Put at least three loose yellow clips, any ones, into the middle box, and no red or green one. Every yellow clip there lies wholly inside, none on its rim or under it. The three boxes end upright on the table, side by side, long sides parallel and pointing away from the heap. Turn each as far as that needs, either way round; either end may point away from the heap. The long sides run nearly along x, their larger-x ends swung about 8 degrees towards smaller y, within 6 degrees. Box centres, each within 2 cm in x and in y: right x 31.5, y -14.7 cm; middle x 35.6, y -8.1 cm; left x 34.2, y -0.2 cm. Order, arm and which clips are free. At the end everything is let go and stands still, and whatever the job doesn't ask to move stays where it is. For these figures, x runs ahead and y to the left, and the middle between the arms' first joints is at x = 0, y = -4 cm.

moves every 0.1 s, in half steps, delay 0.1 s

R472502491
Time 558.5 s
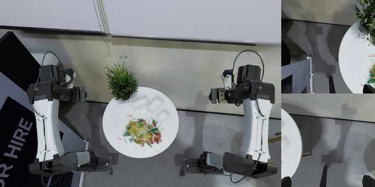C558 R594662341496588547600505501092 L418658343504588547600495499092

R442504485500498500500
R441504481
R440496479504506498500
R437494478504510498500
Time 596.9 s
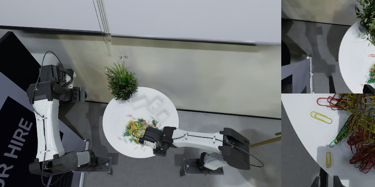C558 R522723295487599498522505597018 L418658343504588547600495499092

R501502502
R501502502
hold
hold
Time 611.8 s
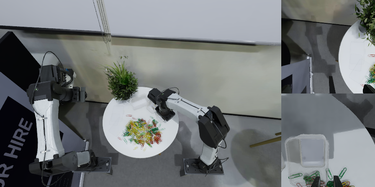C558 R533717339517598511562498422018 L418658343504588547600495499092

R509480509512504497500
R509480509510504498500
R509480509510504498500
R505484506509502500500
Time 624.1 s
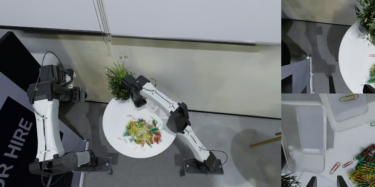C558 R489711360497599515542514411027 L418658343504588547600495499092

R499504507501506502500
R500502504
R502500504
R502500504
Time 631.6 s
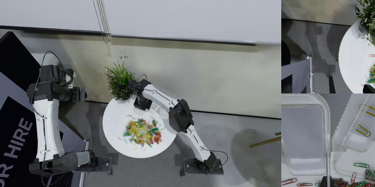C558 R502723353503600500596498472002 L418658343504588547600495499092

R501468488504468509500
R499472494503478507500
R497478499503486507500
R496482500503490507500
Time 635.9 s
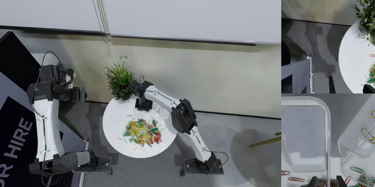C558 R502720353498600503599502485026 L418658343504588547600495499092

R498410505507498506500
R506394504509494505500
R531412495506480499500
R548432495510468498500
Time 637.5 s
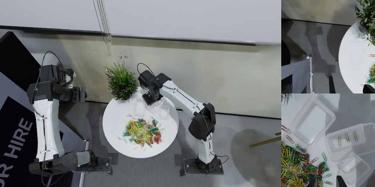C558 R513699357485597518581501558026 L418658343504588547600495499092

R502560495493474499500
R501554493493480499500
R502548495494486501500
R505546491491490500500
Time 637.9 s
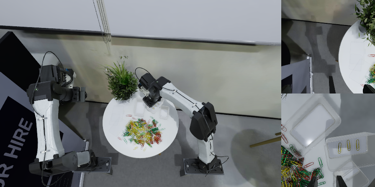C558 R512705358484597518575500566026 L418658343504588547600495499092

R505542491491490500500
R504538494492492502500
R504542494492492502500
R506542493492492502500
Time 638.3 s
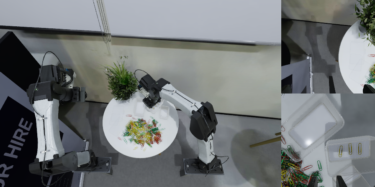C558 R512708358483597517573501569026 L418658343504588547600495499092

R507536490491494500500
R507530490491496500500
R505526491491496500500
R505526491491498500500
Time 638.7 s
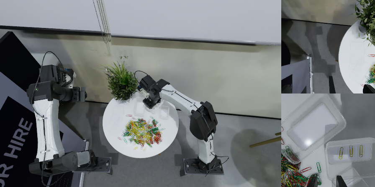C558 R512709358482597517571501570026 L418658343504588547600495499092

R505526491491498500500
R507526490491498500500
R506524493493498499500
R505518496
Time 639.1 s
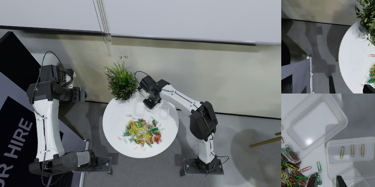C558 R513711357482597515571503570026 L418658343504588547600495499092

R499512498
R499510498
R500508500
R502508499
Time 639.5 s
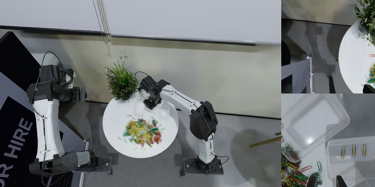C558 R513711357482597514571503571026 L418658343504588547600495499092

R502508499
R502508499
R500508500
R500506500
R500506500
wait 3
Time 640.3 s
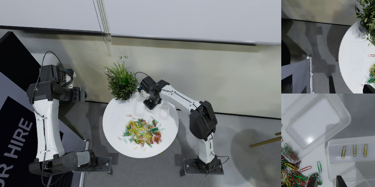C558 R513712357482597514571503571026 L418658343504588547600495499092

hold
R509516500499496498500
R516530501497492497500
R520544500494488496500
R514544502495486498500
R506532499497488499500
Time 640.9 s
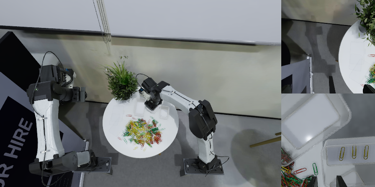C558 R516719358483598511568503574026 L418658343504588547600495499092

R500524496497490499500
R497518497498494501500
R497520497
R498520496
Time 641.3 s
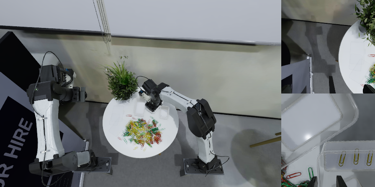C558 R516722358483598511566503575026 L418658343504588547600495499092

R498514496
R493506499501498502500
R487502500503496505500
R482500499504496505500
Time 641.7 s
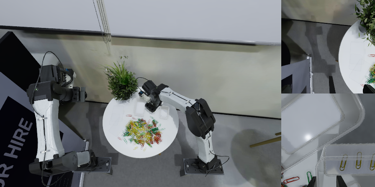C558 R515724359482598512565503576026 L418658343504588547600495499092

R485498496
R491496495
R494498496
R493498494
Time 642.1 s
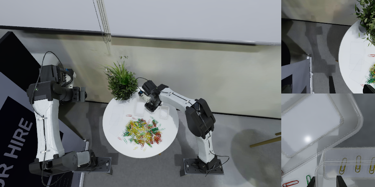C558 R514724359481598512565503576026 L418658343504588547600495499092

R493498494
R493498494
R493498494
R494498496
R496498495
R496498495
R497498497
R497496499
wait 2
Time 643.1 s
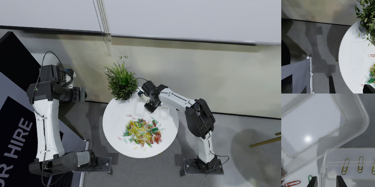C558 R514724358481598512565503576026 L418658343504588547600495499092

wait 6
R501496502501500502474
R500496500500500500474
R500498500500500500494
hold
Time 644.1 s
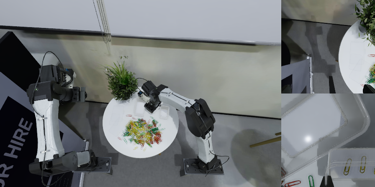C558 R514724358481597512564503576002 L418658343504588547600495499092

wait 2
R503494512
R506492522501502502499
R506490528
R501486526
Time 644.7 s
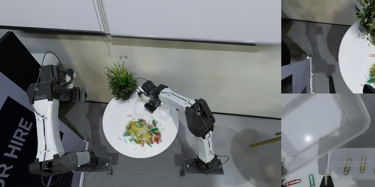C558 R513723359480597512564503577002 L418658343504588547600495499092

R505486520
R506486513
R504482509499502498499
R503484512
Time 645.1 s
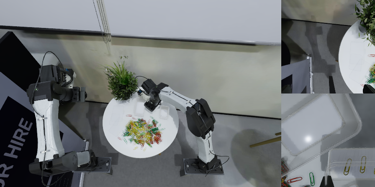C558 R514721359481598511564504577002 L418658343504588547600495499092

R499488516
R500494515
R501496513
R501496513
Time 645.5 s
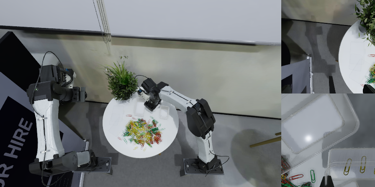C558 R513719359481598511564504577002 L418658343504588547600495499092

R501498513
R503500512
R504504509
R507506506
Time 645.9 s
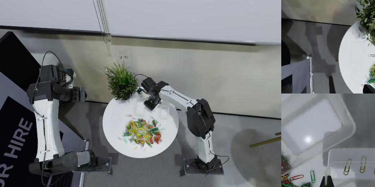C558 R513718360480597512564503577002 L418658343504588547600495499092

R506506504
R503504501
hold
hold
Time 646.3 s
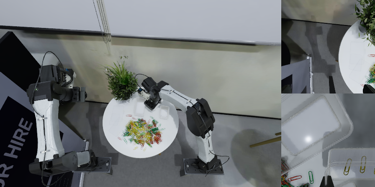C558 R513719360481597512564504577002 L418658343504588547600495499092

hold
R509500505500492500499
R516502510500484500499
R518500505500470500499
R514500498500458500499
R504496476499448503499
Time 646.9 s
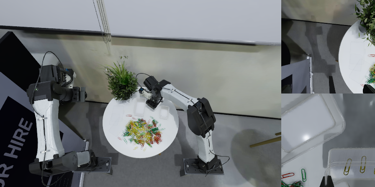C558 R517719363480598510554502584002 L418658343504588547600495499092

R500494461499444503499
R494494439497444503499
R489488428497446503499
R485476439501456506499
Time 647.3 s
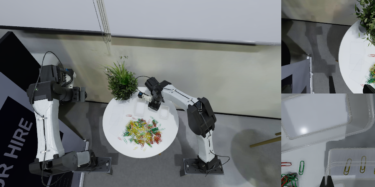C558 R518722358480598503534504594002 L418658343504588547600495499092

R485478443503464507499
R491486447503470507499
R495492452501476506499
R494490463501482506499
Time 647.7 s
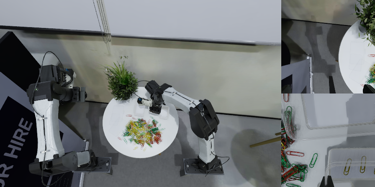C558 R518722353480598499521505598002 L418658343504588547600495499092

R491490476503488507499
R490492483503492507499
R491494484503494507499
R492498486501494506499
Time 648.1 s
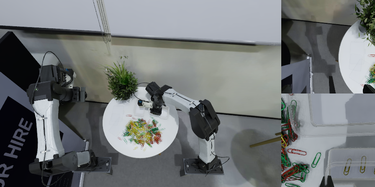C558 R518723352479598500518504598002 L418658343504588547600495499092

R493500485501496506499
R494502487500496504499
R495500485
R497500484
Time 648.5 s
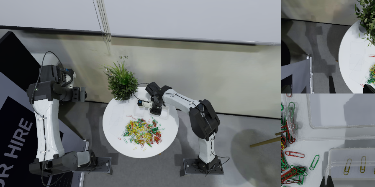C558 R518724353479598501517503598002 L418658343504588547600495499092

R497500484
R497500484
R497500484
R497500484
R497498484
R497498484
R497498488
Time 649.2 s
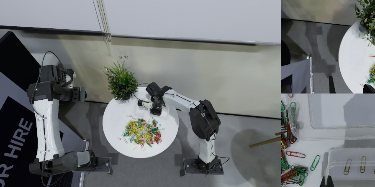C558 R518724352478597500516503599002 L418658343504588547600495499092

R496498491
R494498492
R497498493
R497498495
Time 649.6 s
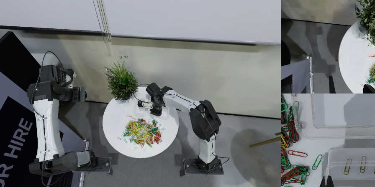C558 R518724351478597500516503599002 L418658343504588547600495499092

hold
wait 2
R497500499499500503540
R498500501499500503540
R501498502502502499526
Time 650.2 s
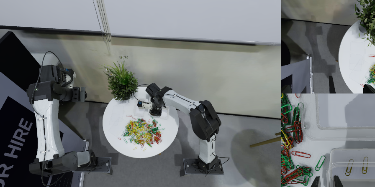C558 R517724350476597498515506599041 L418658343504588547600495499092

R503496507504502498505
R503498507
R504498509
R503498507
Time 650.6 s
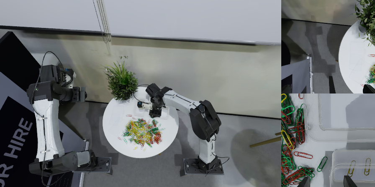C558 R517724350476597498515506599044 L418658343504588547600495499092

R503498507
R504462514507502501500
R504426518509502505500
R511392524510504507500
R514372531512504512500
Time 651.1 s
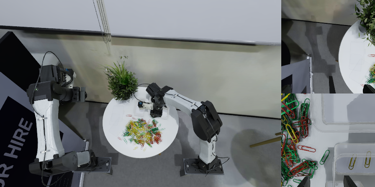C558 R518717349478597498515506599044 L418658343504588547600495499092

R534376541513502518500
R554386550513502523500
R549420544508498523500
R529448531505494520500
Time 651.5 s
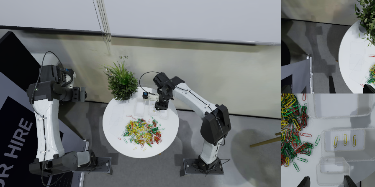C558 R527699355470595504520502598044 L418658343504588547600495499092

R514468516501490517500
R509476511500490513500
R508474514500492513500
R508472516502494514500
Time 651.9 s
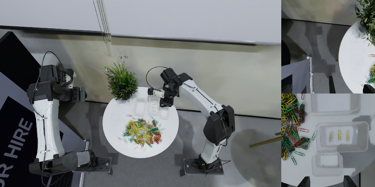C558 R530698356467594502517504598044 L418658343504588547600495499092

R508474518502496514500
R509476516501496513500
R507476515503496512500
R501478513504496509500
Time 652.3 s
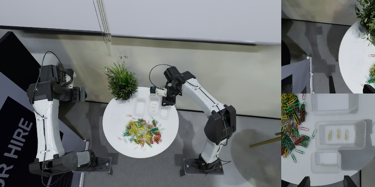C558 R531697357464593501516506598044 L418658343504588547600495499092

R499480512504496509500
R498480510504498509500
R499482512503498507500
R499482512503498507500
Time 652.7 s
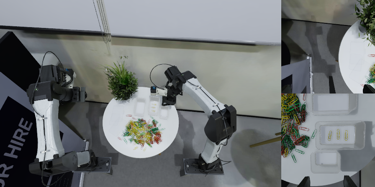C558 R531696357462592501515505599044 L418658343504588547600495499092

R500484509503498505500
R500492504
hold
hold
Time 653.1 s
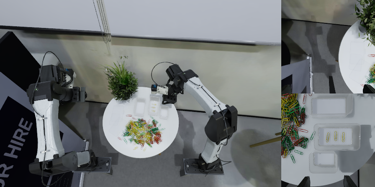C558 R531694358460592502514504599044 L418658343504588547600495499092

hold
hold
hold
hold
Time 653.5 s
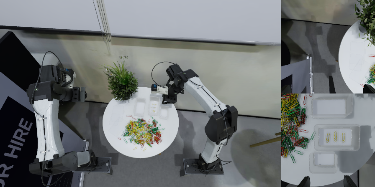C558 R531694358460592502514504599044 L418658343504588547600495499092

hold
hold
hold
R500504500
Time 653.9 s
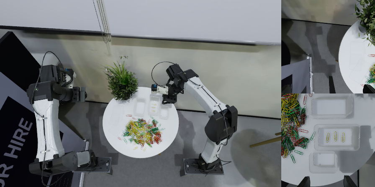C558 R531694358460592502514504599044 L418658343504588547600495499092

hold
hold
hold
hold
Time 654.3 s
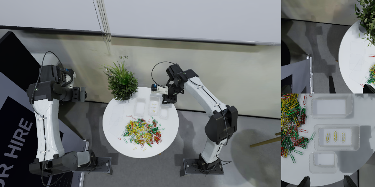C558 R531694358460592502514504599044 L418658343504588547600495499092

done
